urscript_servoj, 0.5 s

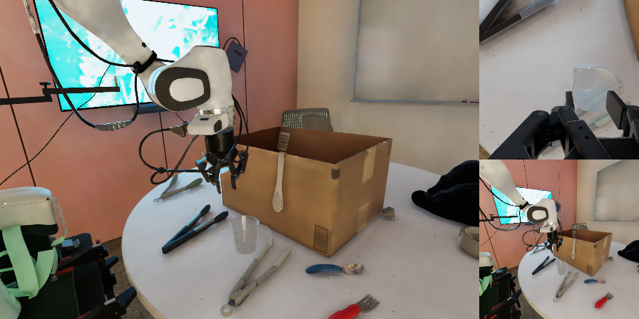R joints 13 7 -13 -134 8 146 95, 535 6 191, 10 6 -99, 97 -21 9, 40. Camera 233 -560 460, 50 81 -29, 84 -54 -5
servoj([0.2337, 0.1144, -0.2356, -2.3452, 0.1341, 2.5438, 1.6657])
rq_move(139)

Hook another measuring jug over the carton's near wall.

servoj([0.2156, 0.1878, -0.2453, -2.3900, 0.0807, 2.6679, 1.4964])
rq_move(138)
